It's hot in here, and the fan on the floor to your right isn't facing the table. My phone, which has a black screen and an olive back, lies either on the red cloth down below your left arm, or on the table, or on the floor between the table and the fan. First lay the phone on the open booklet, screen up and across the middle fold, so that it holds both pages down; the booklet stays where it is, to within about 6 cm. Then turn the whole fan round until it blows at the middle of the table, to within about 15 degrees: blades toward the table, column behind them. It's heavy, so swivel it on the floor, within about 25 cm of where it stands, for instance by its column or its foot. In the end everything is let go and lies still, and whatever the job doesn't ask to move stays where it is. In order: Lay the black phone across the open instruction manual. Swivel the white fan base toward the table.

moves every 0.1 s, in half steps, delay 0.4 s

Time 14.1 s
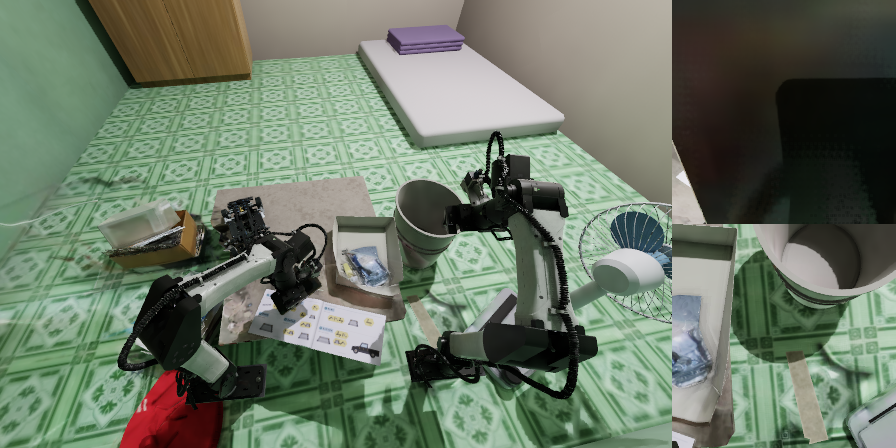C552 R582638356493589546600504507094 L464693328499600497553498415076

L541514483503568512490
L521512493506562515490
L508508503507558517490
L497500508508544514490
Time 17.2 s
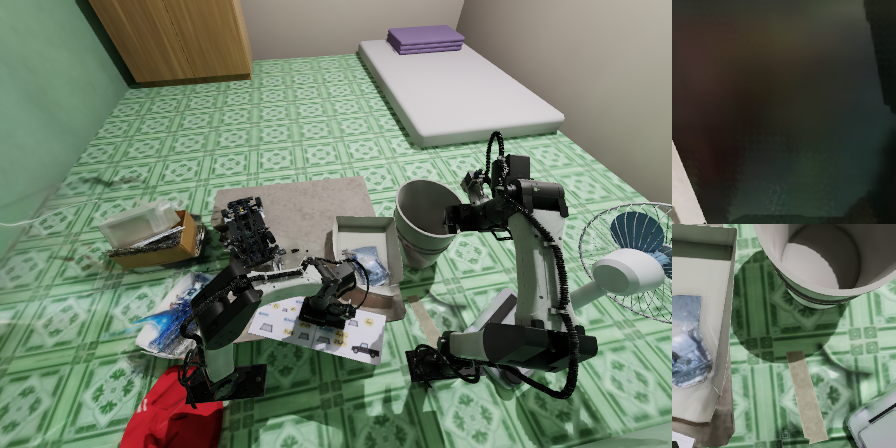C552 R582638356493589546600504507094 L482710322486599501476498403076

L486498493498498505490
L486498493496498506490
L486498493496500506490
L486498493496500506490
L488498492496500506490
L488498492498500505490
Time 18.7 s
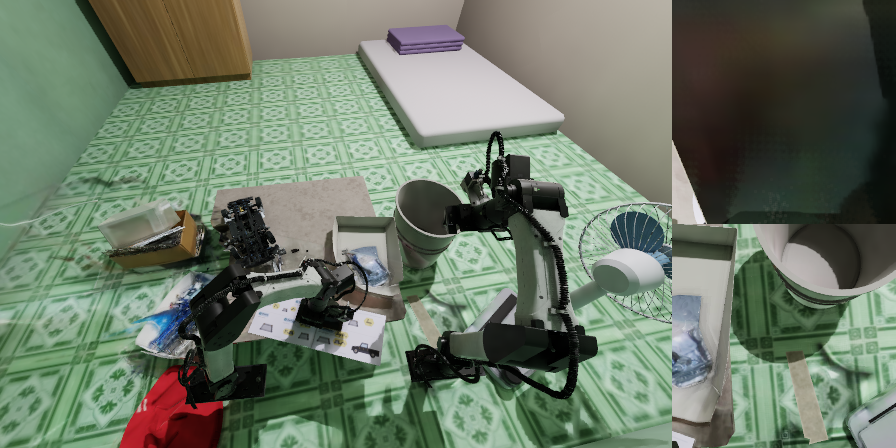C552 R582638356493589546600504507094 L480710321483599501476497403076

L508508503
L508510503
R514510498502504499500 L508510503
R530522499502508499500 L508510503
R566550497506516500500 L508510503501500497518
R592564497514520498500 L508510503501500497518
R608576499521522498500 L508508503501500497517
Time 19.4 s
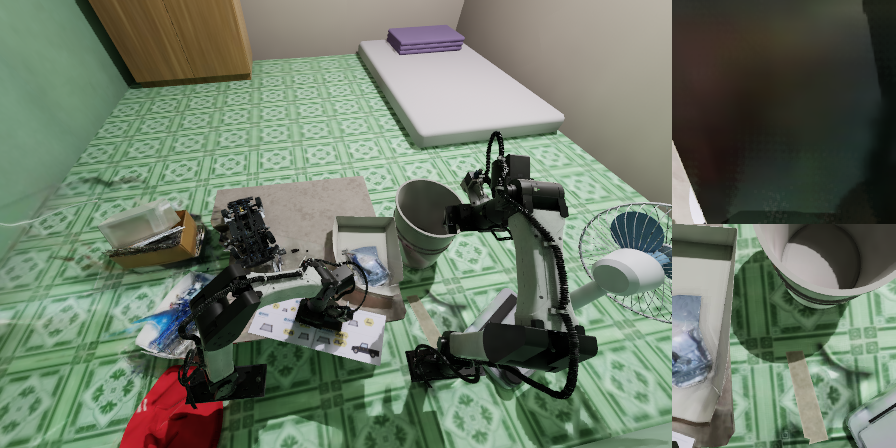C552 R582638356493589546600504507094 L479710321482598501477497403076

R608576510526518496500 L512512514504498494500
R609578518530516494500 L513512516504498494500
R611578521534514493500 L513510516504498494500
R612578521535512490500 L513506516504498494500
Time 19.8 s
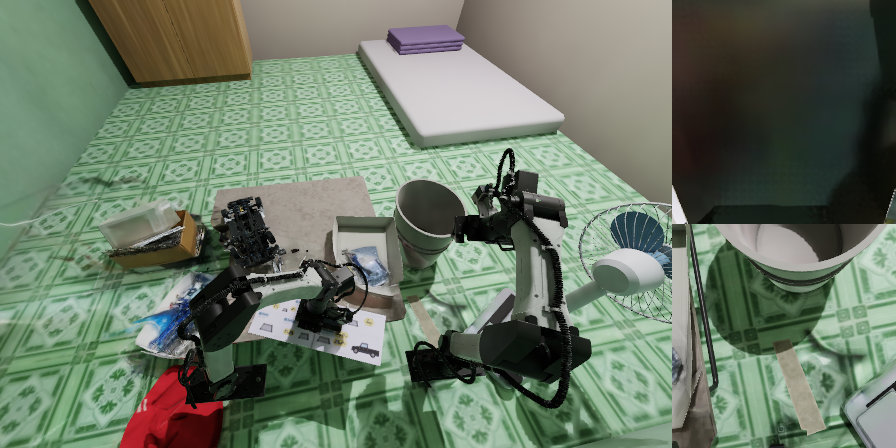C552 R594650353498590543600505494094 L479710319481598499476495403092

R614574520536512487500 L513502516504498494500
R617574516537512485500 L513490516504500494500
R619582511535514485500 L513476516504500494500
R620586502534514484500 L508434518506490489500
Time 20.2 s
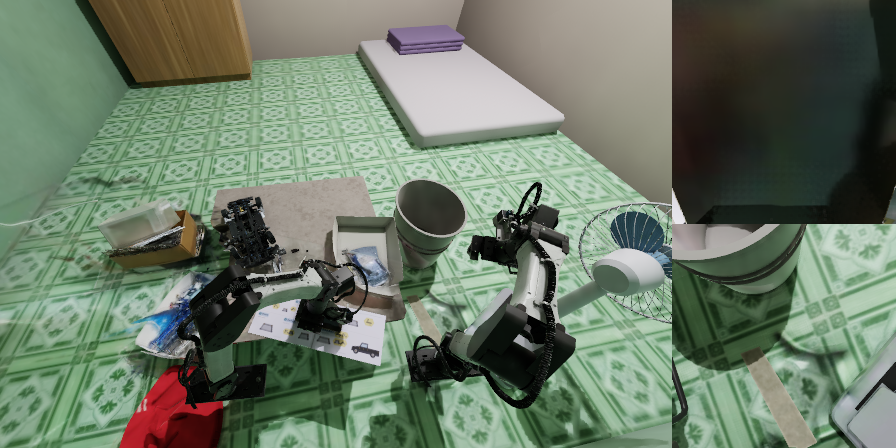C552 R610666350504589545598506480094 L479710319481598499476495403092

R620582498534514482500 L504394520508480482500
R622576493536516477500 L481364532512468476500
R625572487537516474500 L467350540514460470500
R625568478538518471500 L442364543514454470500
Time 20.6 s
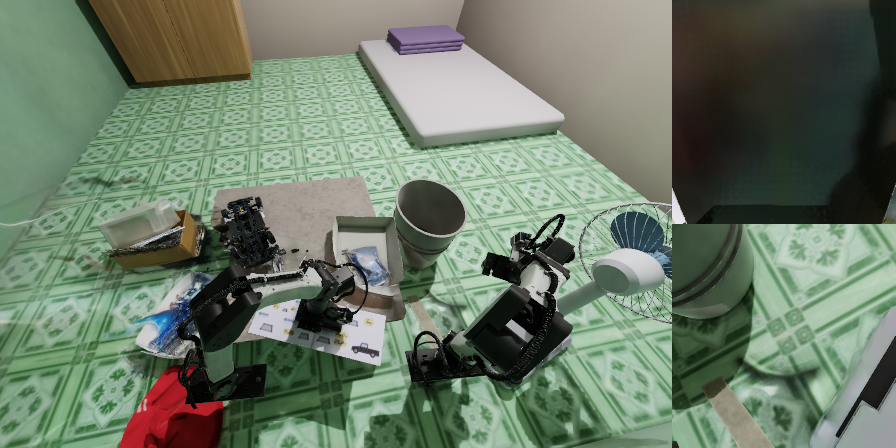C552 R629686346513583554594507465094 L478710319481598499476494403093

R627562473538520467500 L427382543512454476500
R625556468539520462500 L417396539511456478500
R625554461537522459500 L412402539513456479500
R621552457538522456500 L409402537517458478500
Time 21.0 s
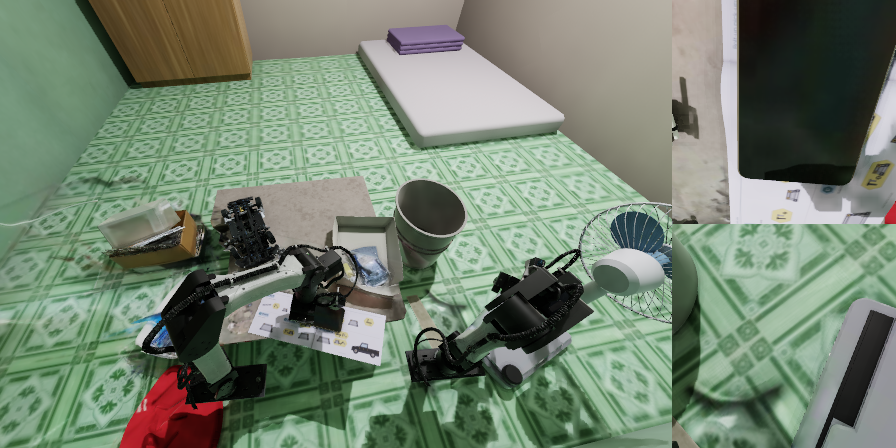C552 R646705339524577559588509453094 L471694323487599500492499400093

R619548453537524454500 L407402536521458478500
R605536455537522452500 L407402536524460479500
R601520461533522449500 L407402536527464480500
R583494475528514452500 L419406535530470483500
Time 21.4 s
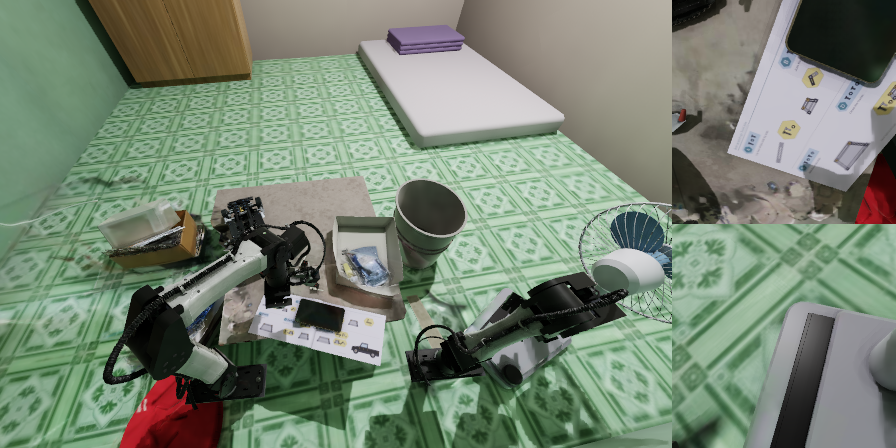C552 R662723329540568562580508440094 L454681328491600500520501402093

R561480486522508459500 L430410535533476484500
R540464498517502469500 L459424532530486488500
R528466504512500478500 L476434531528494489500
R516474507509498485500 L497450529524502490500
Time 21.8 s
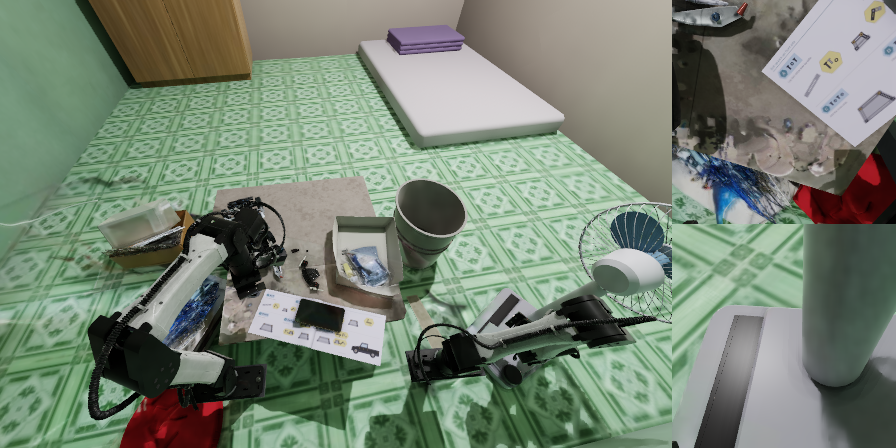C552 R673738319557555561571506429094 L435670331496600504547505412093

R509484505509498490500 L505458528522506491500
R504490505508498494500 L510462528523508493500
R502492506507496497500 L511462528523508493500
R502494504506498498500 L510462530523506493500
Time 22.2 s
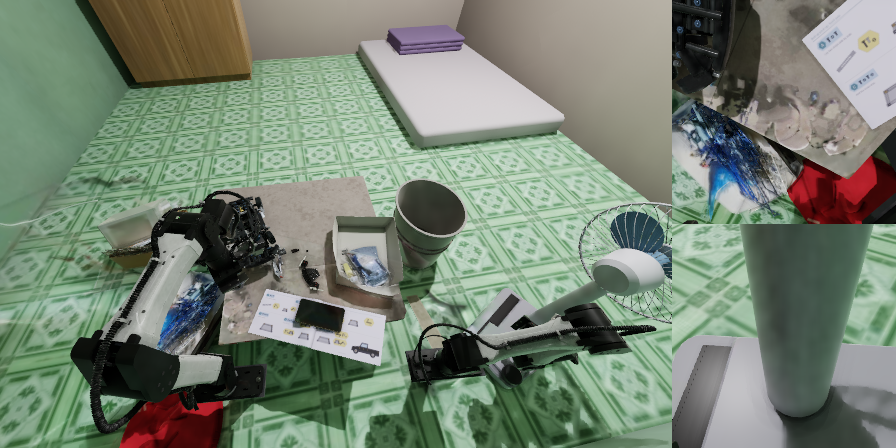C552 R679737317565544562568501427094 L426663333498600509559509419093

R503494501 L510462530523506493500
L509466527522504495500
L505478522516504496500
L502490516510502498500
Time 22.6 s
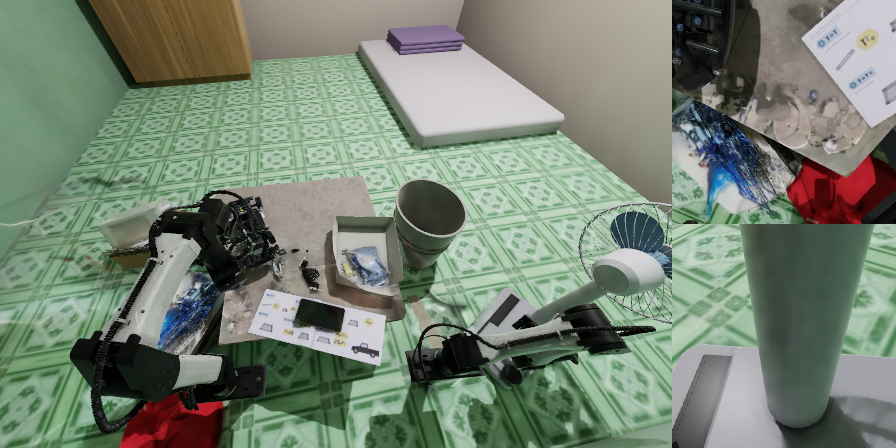C552 R679735318566541563569501428094 L425663332498600509558508419093

L502498514506502500500
L502500510
L500502506
hold
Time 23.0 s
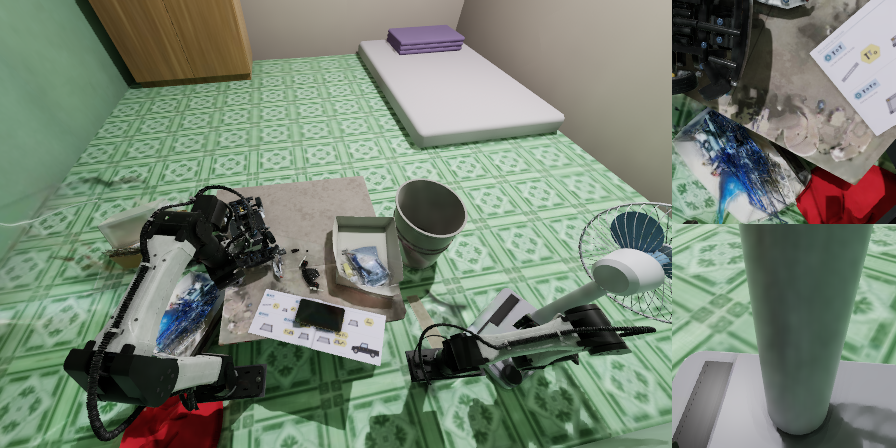C552 R680734318566539564569501428094 L426659334501599515557512419093

hold
hold
hold
hold
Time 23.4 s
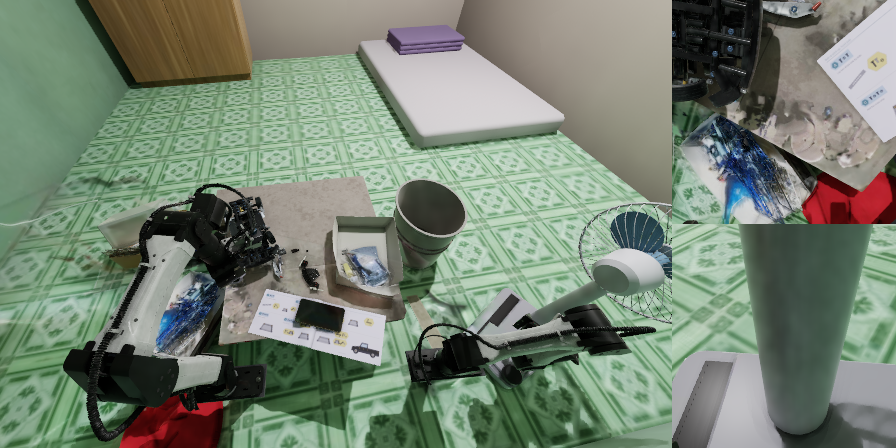C552 R680735318566539564569501428094 L426658336502598519556514419093

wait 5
R516502508506500493500
R533500517514500486500
R550496531518500480500
R555486544521498476500
R554474551518498480500
R545474557513496484500
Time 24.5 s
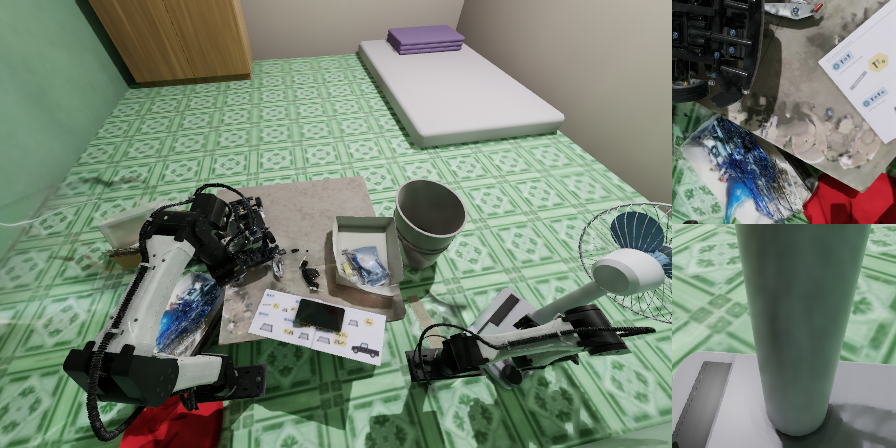C552 R681736318567538564569501428094 L426658336502598519556515419093

R532478547509498490500
R528486536505500496500
R517494521
R509500511
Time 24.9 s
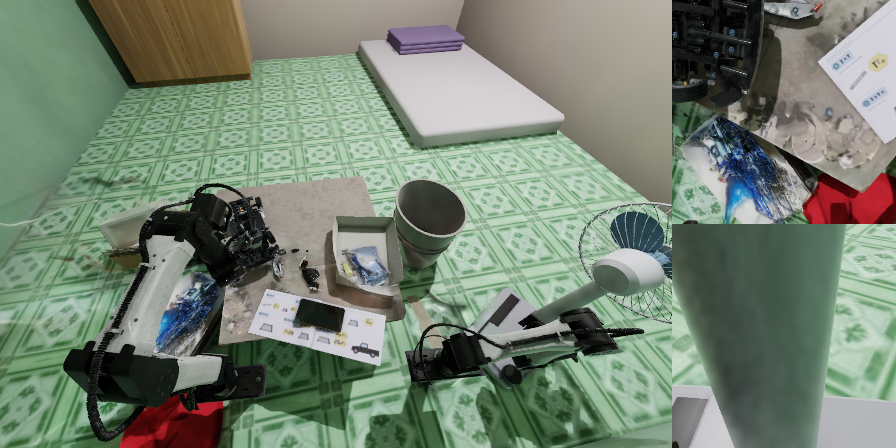C552 R689737323569527567569501428094 L426658336502598519556514419093

R501504508501504502486
R501506508499504503486
R499506509499504503492
R499504509
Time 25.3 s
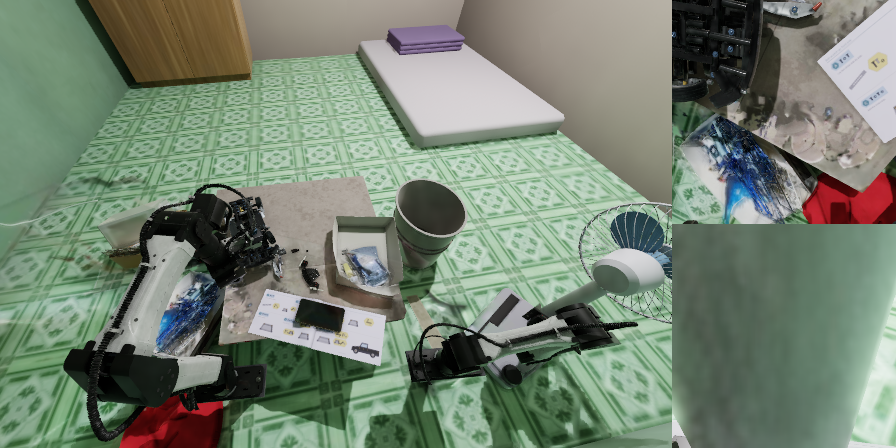C552 R694734327569522569571500429094 L426658336502598518556514419093

R499504509
R499504503
R500502500501502502460
R499502498501500502460
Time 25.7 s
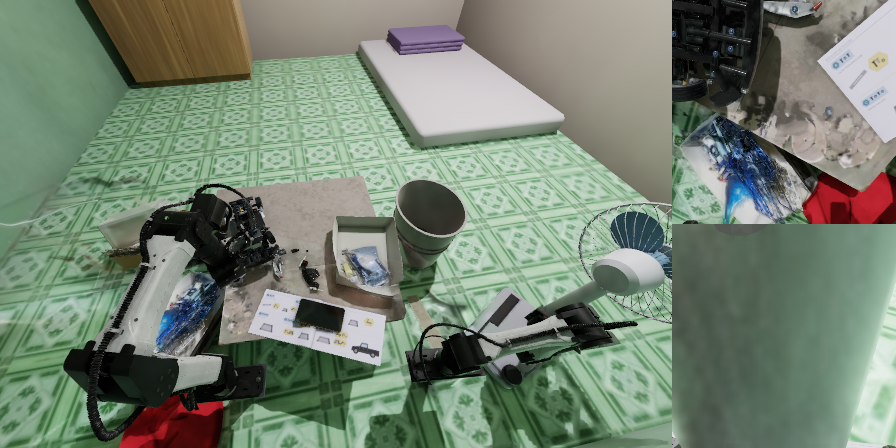C552 R694734327570522568570500429081 L426658336501598518556514419093

R498502501501500502460
R505502491500502500460
R505502491500502500460
R505502491500502500460
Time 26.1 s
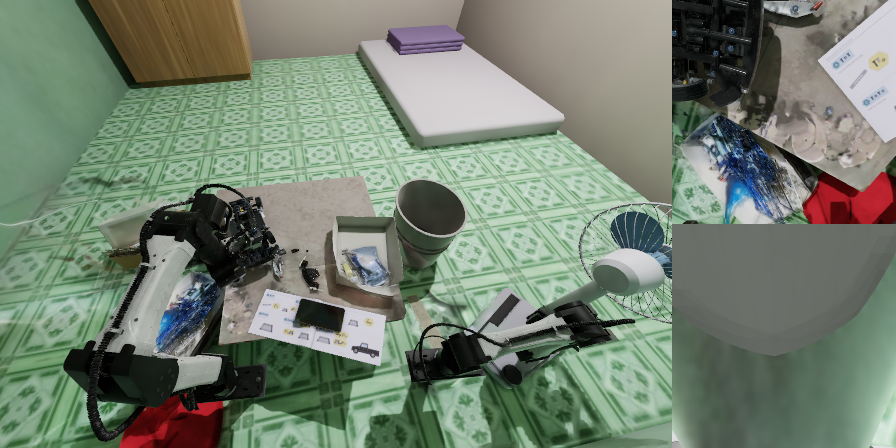C552 R693735329570522568570501429056 L426658336501598518556515419093

R489498511503490501490
R475496528505478502490
R460494538507466501490
R445490551510454502490
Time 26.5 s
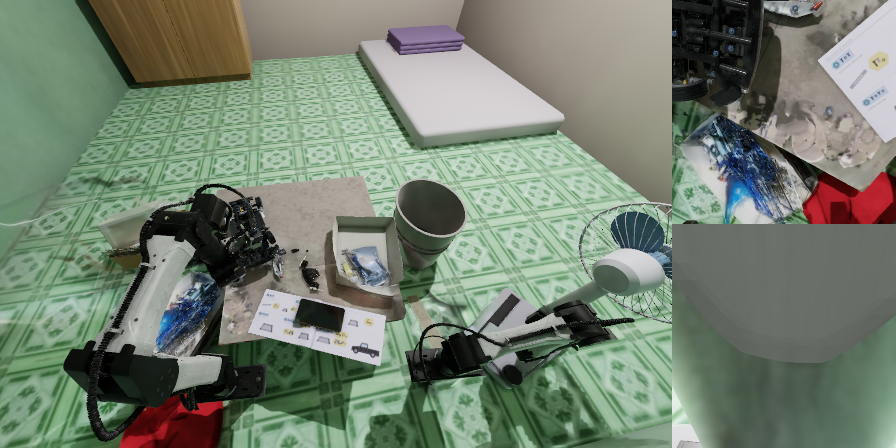C552 R693735329569522569570501429052 L426658336501598518556515419093

R438488558512444502490
R430486566514434503490
R422484573516424502490
R415480578516412502490
R411478582518404501490
R405476585518398501490
R399474585520396501490
R394472583520394502490
R387468582522392502490
R382464577525392503490
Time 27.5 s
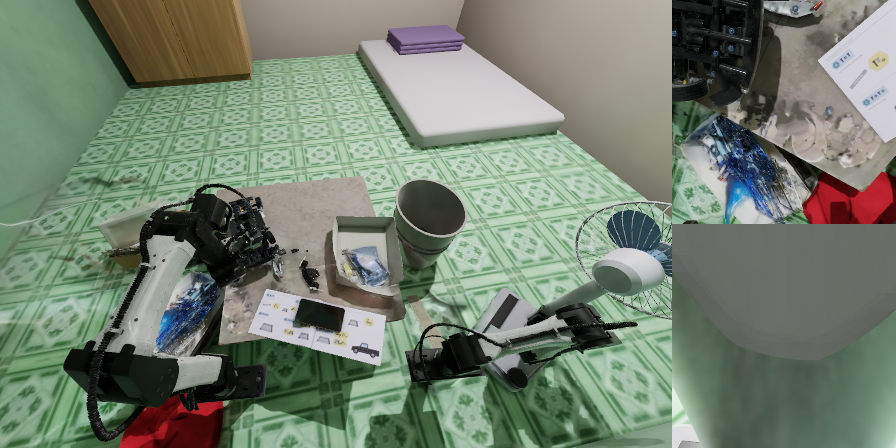C552 R693735331561522576578501437053 L426658336501598518556515419093

R378460572527392502490
R378456566529394503490
R385456563528400504490
R392456558528408504490
